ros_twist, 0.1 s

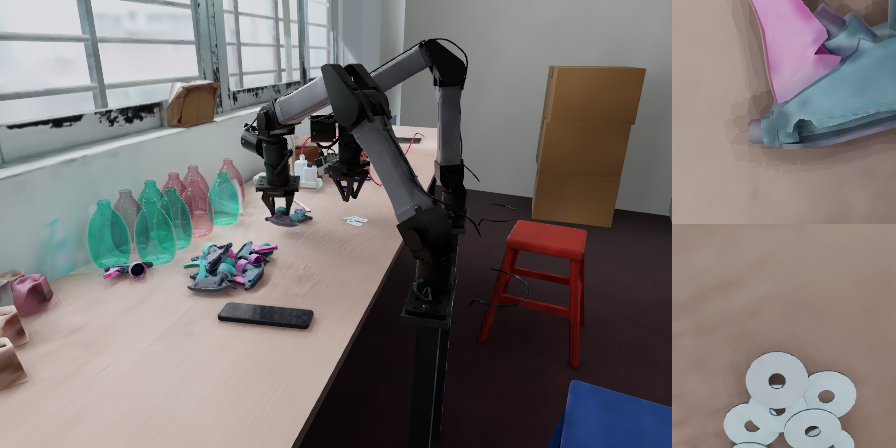R 265 -134 66, -1 0 -100, -41 -91 1, 33. L 404 2 45, 4 -19 -98, -96 -28 1, 31. Camera -70 1050 428, 28 -90 -34, -95 -30 0

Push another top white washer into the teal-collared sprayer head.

right_twist: {linear: {x: 0.013, y: 0.012, z: 0.005}, angular: {x: 0.05, y: -0.04, z: 0.02}}
right_gripper: {position: 0.034}
left_twist: {linear: {x: 0.002, y: 0.002, z: -0.006}, angular: {x: 0.00, y: 0.00, z: 0.00}}
left_gripper: {position: 0.000}
